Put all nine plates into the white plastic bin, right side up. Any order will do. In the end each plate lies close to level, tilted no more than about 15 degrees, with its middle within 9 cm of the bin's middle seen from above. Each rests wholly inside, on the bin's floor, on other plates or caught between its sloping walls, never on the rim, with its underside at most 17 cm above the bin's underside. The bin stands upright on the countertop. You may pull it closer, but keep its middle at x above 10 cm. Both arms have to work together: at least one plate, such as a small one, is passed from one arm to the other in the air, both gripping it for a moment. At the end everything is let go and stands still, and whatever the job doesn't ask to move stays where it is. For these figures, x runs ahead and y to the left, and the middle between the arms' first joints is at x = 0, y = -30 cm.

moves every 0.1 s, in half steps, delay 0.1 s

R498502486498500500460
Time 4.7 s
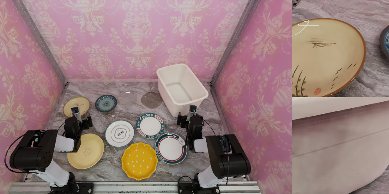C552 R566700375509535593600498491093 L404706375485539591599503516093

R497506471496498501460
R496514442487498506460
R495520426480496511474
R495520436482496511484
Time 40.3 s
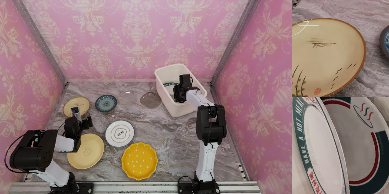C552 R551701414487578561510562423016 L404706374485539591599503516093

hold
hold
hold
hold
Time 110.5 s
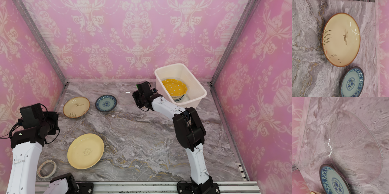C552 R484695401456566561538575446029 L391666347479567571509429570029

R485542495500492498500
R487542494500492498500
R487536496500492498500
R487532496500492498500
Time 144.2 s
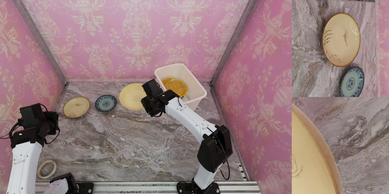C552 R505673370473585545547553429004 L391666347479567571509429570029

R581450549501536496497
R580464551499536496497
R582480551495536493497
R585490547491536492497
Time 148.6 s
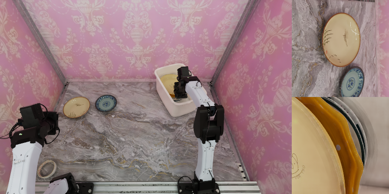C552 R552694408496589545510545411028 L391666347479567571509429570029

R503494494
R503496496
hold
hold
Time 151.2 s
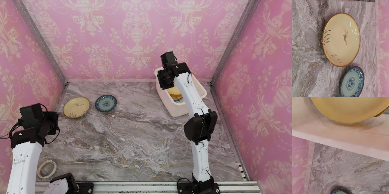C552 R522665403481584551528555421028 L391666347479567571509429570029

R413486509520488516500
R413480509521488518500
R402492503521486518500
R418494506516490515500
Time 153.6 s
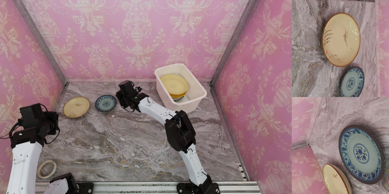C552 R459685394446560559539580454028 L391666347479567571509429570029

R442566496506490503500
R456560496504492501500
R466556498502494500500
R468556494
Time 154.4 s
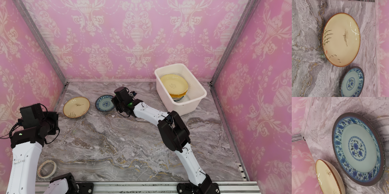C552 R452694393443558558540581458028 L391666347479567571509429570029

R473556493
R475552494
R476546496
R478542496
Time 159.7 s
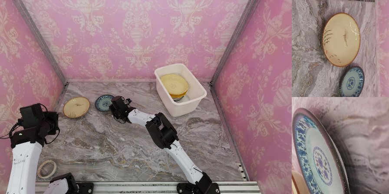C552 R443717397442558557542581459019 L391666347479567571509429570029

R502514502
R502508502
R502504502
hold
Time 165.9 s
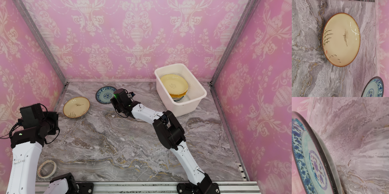C552 R449699398442554561537584461006 L391666347479567571509429570029

hold
hold
hold
hold
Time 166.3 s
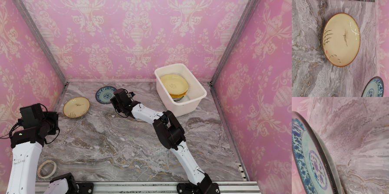C552 R449699398442554561537584461006 L391666347479567571509429570029

hold
R524484502500506500494
R546470506498512500494
R570458508496516497494
R590436510496522497494
R592412510500522500494
R592400510504524503494
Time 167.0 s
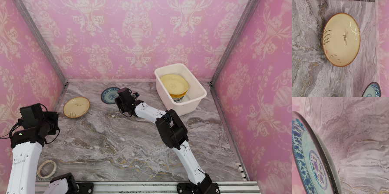C552 R458700399448559561537581454006 L391666347479567571509429570029

R590408508504522503494
R593424504500522500494
R571450498498518498494
R574454497496518497494
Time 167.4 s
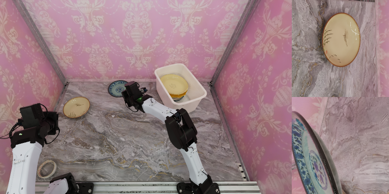C552 R470688403453557567531582452006 L391666347479567571509429570029

R578452495496518497494
R588444495494520497494
R574444497498516498494
R577440499500518498494
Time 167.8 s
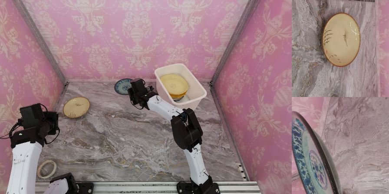C552 R481684404460561568528579446006 L391666347479567571509429570029

R578440495498518498494
R588440495496520497494
R574446495498516498494
R578442497498518498494
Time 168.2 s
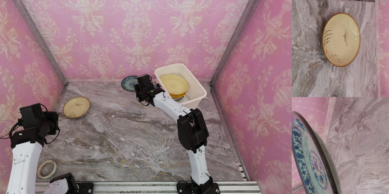C552 R490680405465563569526578443006 L391666347479567571509429570029

R578438497498518498494
R586432497498520498494
R570432496502516498494
R576430497502516498494
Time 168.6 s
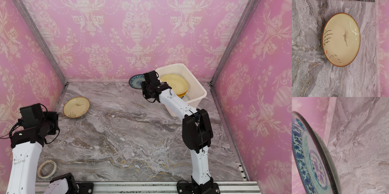C552 R501677407471566569523575438006 L391666347479567571509429570029

R578432497502516500494
R589434499498518500494
R572442496500516500494
R572446494498514500494
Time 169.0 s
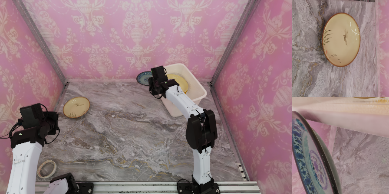C552 R512672410477568570518574435006 L391666347479567571509429570029

R572452492496512499494
R584454494494512499494
R593458502496510499494
R598470507496508497494
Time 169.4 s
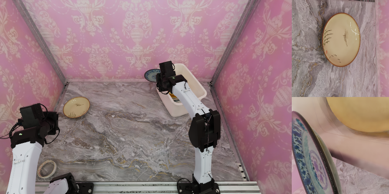C552 R526667412483569570512572432006 L391666347479567571509429570029

R590482506494504497494
R580490506496500497494
R576500509500496498494
R554508505500494498494
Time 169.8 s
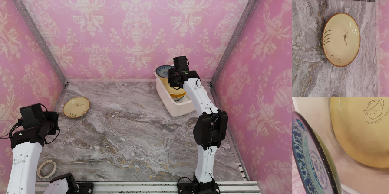C552 R540664415486569571508572431006 L391666347479567571509429570029

R548514506500494498494
R545518508500494498494
R535532508
R525544508501498496494
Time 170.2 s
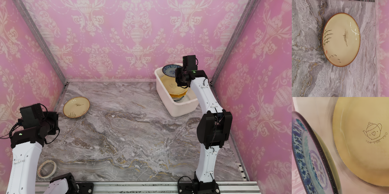C552 R551664417486569571508573432006 L391666347479567571509429570029

R511558506
R501558506
R499564508
R496570511503498496494
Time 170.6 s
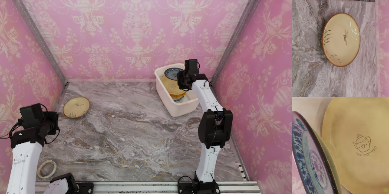C552 R553672417487570570507571430006 L391666347479567571509429570029

R496558510
R497554508
R499550504501498496494
R500552502
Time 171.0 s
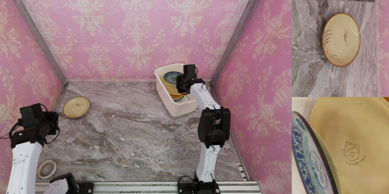C552 R553681418487571570508571430006 L391666347479567571509429570029

R498550500
R500546500
R499540496497498495494
R501536496497498495494
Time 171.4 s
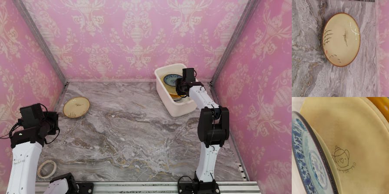C552 R553687418487571569508570429006 L391666347479567571509429570029

R499534494497498495494
R499536492495498495494
R500540490495498495494
R502538490495500495494
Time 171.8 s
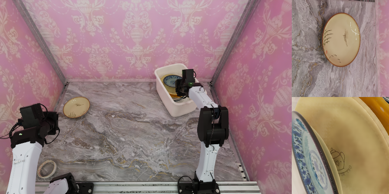C552 R553689418487572569508570429006 L391666347479567571509429570029

R502534490495500495523
R501526492497500495523
R501524492497498495518
R500528488493498495500
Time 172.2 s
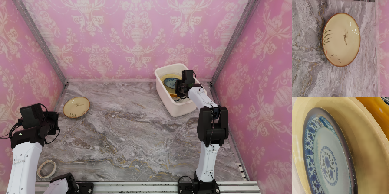C552 R553689418487571570508571430028 L391666347479567571509429570029

R500530486493500495500
R500532486491500494500
R502530486491500494500
R504522489492500497500
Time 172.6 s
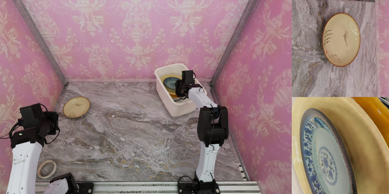C552 R553690418488571569508570429028 L391666347479567571509429570029

R502518490494500497500
R501516492
R499510494
R500504498
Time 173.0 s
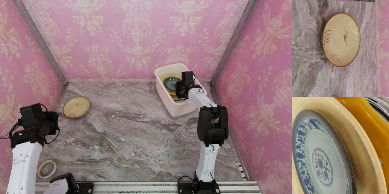C552 R554693417489573568510569428028 L391666347479567571509429570029

hold
hold
hold
hold
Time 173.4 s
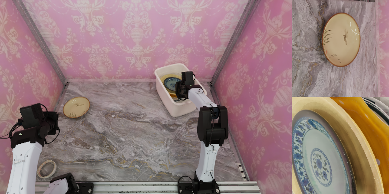C552 R554693417489573567510568427028 L391666347479567571509429570029

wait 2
R502494490 L500508522503502496500
R503488480 L498516544506502491500
R503486472 L496532566506502487500
R503484462 L497546577507500483500
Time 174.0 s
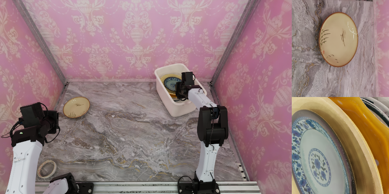C552 R554694416489573567510568428028 L391667350480567572509428569029

R502480464498500502500 L498544567507500485500
R501474472496498501500 L499544565507500485500
R500470478 L498536569509500485500
R498470477494498501500 L498544571507500485500
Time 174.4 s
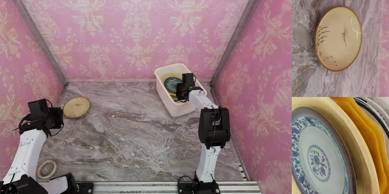C552 R554693414489573567510568428028 L390676360486569571503429570029

R494454475492496501500 L498556567505500485500
R491438472492494501500 L499560563505500485500
R491430472494492501500 L501556555506500487500
R482414464498488502500 L501558539502500488500
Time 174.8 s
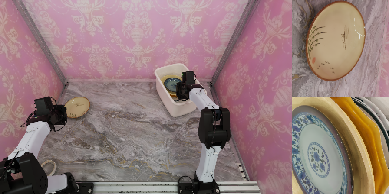C552 R554691412489576564510565425028 L389686370491571570498430571029

R473398455500484502500 L502556523499500492500
R466384449504480503500 L503556515497500493500
R457382442506478503500 L505542509499500494500
R449390434508476503500 L503526505
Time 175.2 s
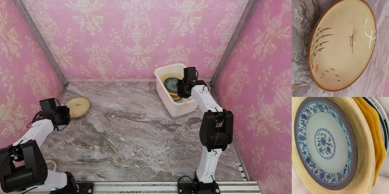C552 R552679407486577562516563424028 L390696373494573569496431572029

R444402427506476503500 L504510503
R459426444506480503500 L504506503
R458440440504480503500 L502508500
R453450431504480503500 L502510498
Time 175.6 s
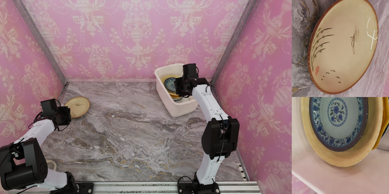C552 R546670400480576562522565427028 L390696374494571570496430571029

R443452419504478503500 L502510498
R437454410504476503500 L502508498
R439456410506476503500 L500506498
R442466413504478503500
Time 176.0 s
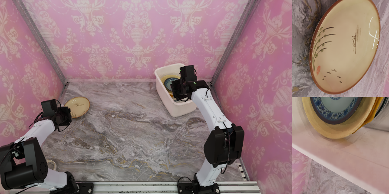C552 R538665390475575560529566430028 L390697374495572570495430572029

R442476413504478503500
R445482417502480502500
R452484425502482502500
R462482439504486503500
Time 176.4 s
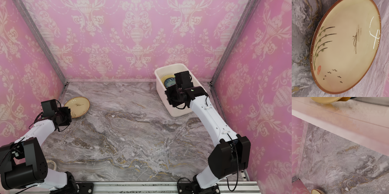C552 R528664377468575557537566434028 L390697374495572569494430572029

R471484448504488503507
R475486455502490502507
R478486462502492502500
R484486465502494502500
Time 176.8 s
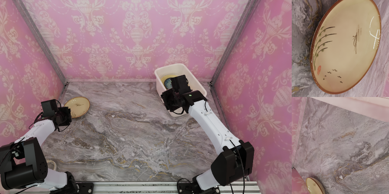C552 R524664372465575555541566436035 L390697374495572569494430572029

R487488467502494502500
R489486470
R489486470
R489486470502496502500
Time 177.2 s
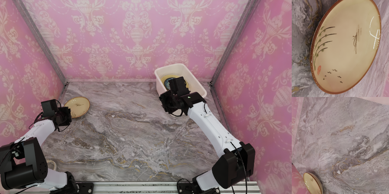C552 R521664369463576554543565438035 L390697374495572569494430572029

R493486472
R498486479
R499486482
R501486484
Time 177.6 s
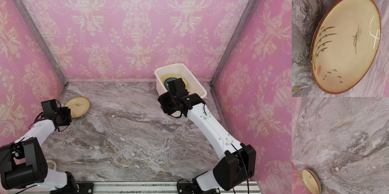C552 R520665367462576553544565438035 L390697374495572569494430572029

R501484484
R501486484
R501484484
R500486486
R501492492
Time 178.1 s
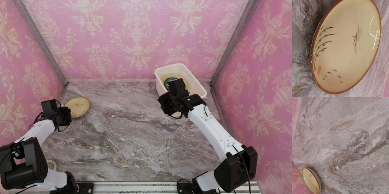C552 R520663366462575554544566439035 L390697374495572569494430572029

hold
R500504500
R500504500
hold
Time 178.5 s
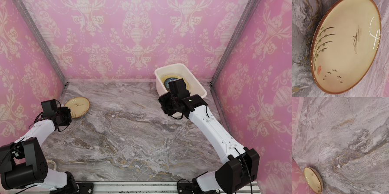C552 R520662365462575554543566439035 L390697374495572569494430572029

hold
L498518512504500503500
L496538524508500503500
L496560522506500503500
L499564518
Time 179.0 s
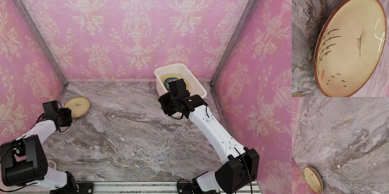C552 R520662365462575554543566439035 L390704374495573568494432573029

L501540516506500503500
L501522518508500503500
L498508522508500503500
L499510518508500503500
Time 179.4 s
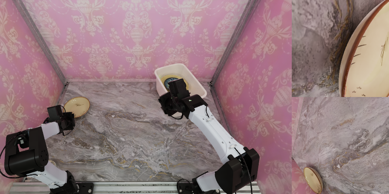C552 R520662365462575554543566439035 L390712375496573568494432573029

L502514514504500501495
L502516514504500501495
L501512518504500501495
L502508521
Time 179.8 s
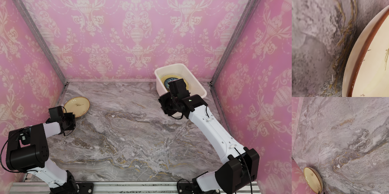C552 R520662365462575554543566439035 L389715376495573568494432573024

L502504523502500500495
L503498527
L502494525
L502490523
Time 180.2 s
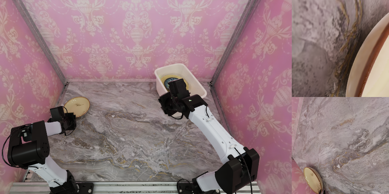C552 R520662365462575554543566439035 L389717377496573568494432573020

L501488518504498501481
L501486516504498501481
L503494509500498500494
L502494511502500502494
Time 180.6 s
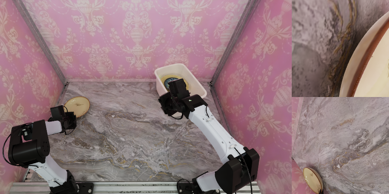C552 R520662365462575554543566439035 L389717379496573569494431572007

L503494509502500502494
L504482503498500500494
L505470495494500499494
L505448493
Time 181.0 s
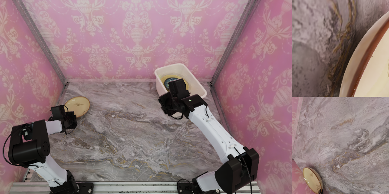C552 R520663365462575554543566439035 L389717379495574567494433574007

L508424491
L513398504508506501494
L518376524518510503494
L512388535523510506494
